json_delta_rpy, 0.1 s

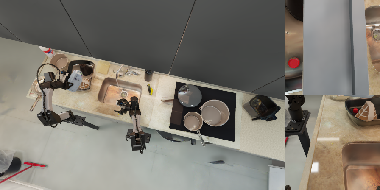R 187 -80 161, -1 95 -32, 100 0 -2, 89. L 271 359 200, 50 -29 -82, -17 -96 23, 50. Camera -70 -366 1477, 29 7 -95, 24 -97 0

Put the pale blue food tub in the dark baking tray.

{"left": {"position": {"x": 8.6, "y": 11.6, "z": -3.5}, "rotation": {"roll": -0.6, "pitch": 0.0, "yaw": 2.5}, "grip": 0.11}}
